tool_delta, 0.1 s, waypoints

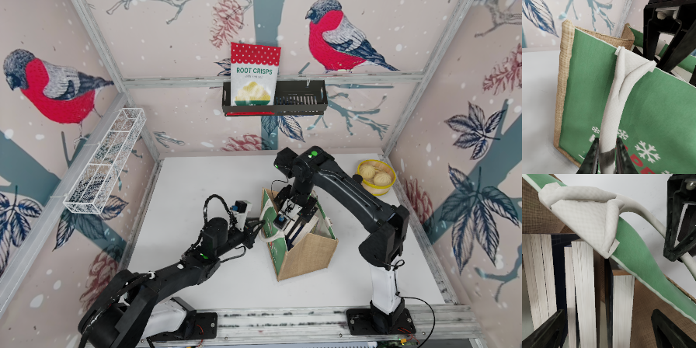R 87 689 396, -16 98 -11, -81 -7 58, 79. L -16 731 398, 75 25 62, 67 -31 -68, 14. Camera 899, -1 77 64, 100 2 0

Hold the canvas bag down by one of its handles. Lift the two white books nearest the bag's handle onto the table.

R499492499496501499498 L498501501499497500495
